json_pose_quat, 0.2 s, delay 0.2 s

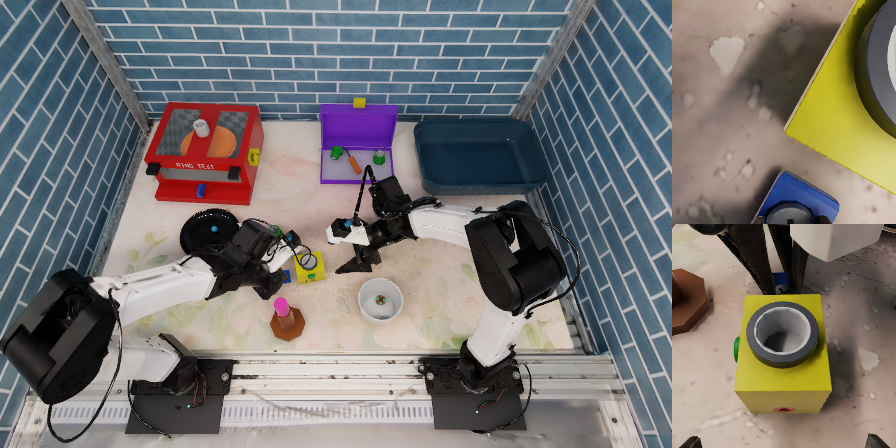R 254 -21 68, -18 81 -56, 98 21 0, 72. L 221 116 26, 31 -36 -88, -75 -67 0, 22. Camera -118 -8 833, 51 -1 -86, -1 -100 1
{"right": {"position": [0.254, -0.021, 0.068], "rotation": [0.366, -0.554, -0.688, -0.293], "gripper": 0.072}, "left": {"position": [0.221, 0.116, 0.026], "rotation": [0.102, 0.885, -0.396, 0.222], "gripper": 0.022}}

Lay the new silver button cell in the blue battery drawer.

{"right": {"position": [0.248, 0.000, 0.048], "rotation": [0.368, -0.557, -0.687, -0.286], "gripper": 0.073}, "left": {"position": [0.221, 0.116, 0.027], "rotation": [0.102, 0.885, -0.397, 0.223], "gripper": 0.000}}
